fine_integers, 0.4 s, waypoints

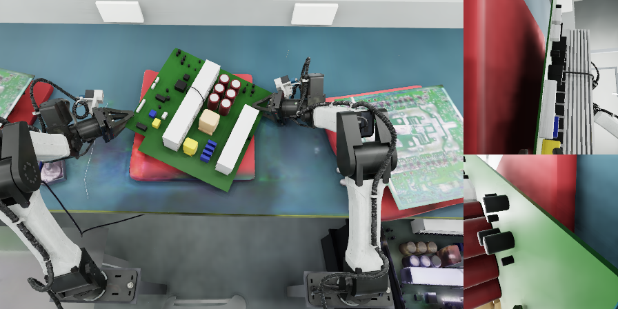R 519 -96 29, 24 91 -34, 0 -35 -94, 24. L 445 277 88, 52 -83 -19, -3 -24 97, 17. Camera -17 -26 820, 43 1 -90, 2 -100 0
51940,-9594,2921,-19144,1637,-2280,2432,44494,27720,8810,17543,3617,5165,1654

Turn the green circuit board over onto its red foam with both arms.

50586,-8915,3591,-18633,958,-1841,1750,43666,27637,5266,18148,4756,4932,1579
